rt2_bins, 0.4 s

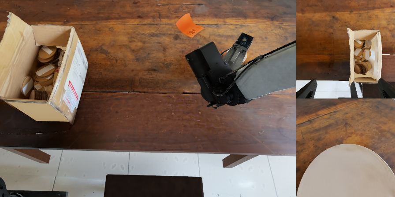R 380 -202 13, 71 -46 -54, -55 -84 -1, 50. L 279 357 313, 46 1 -89, 1 -100 -1, 94. Camera 19 18 503, 47 2 -88, 3 -100 -1

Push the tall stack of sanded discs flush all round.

0 128 129 129 128 127 128 14 128 128 128 128 128 128 0
